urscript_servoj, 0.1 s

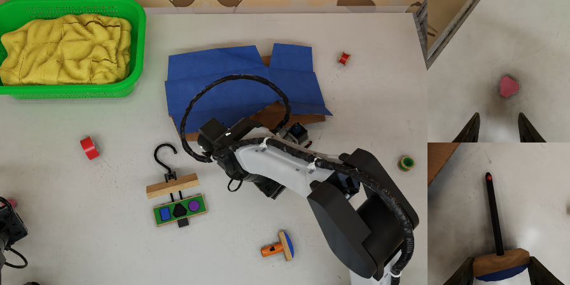R joints 42 116 76 -63 32 96, 292 -164 28, 21 -52 -83, -79 -59 17, 59. L joints 27 42 15 -27 -4 -3, 185 414 43, 49 34 -80, 52 -85 -4, 44. Camera 14 -27 834, 40 1 -92, 0 -100 -1
servoj([0.7327, 2.0175, 1.3189, -1.0972, 0.5628, 1.6836]) # right
rq_move(95) # right
servoj([0.4702, 0.7348, 0.2696, -0.4673, -0.0715, -0.0456]) # left
rq_move(137) # left

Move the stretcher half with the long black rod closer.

servoj([0.7340, 2.0224, 1.3012, -1.0890, 0.5782, 1.6921]) # right
rq_move(206) # right
servoj([0.4660, 0.7176, 0.2643, -0.4159, -0.0297, -0.0427]) # left
rq_move(134) # left
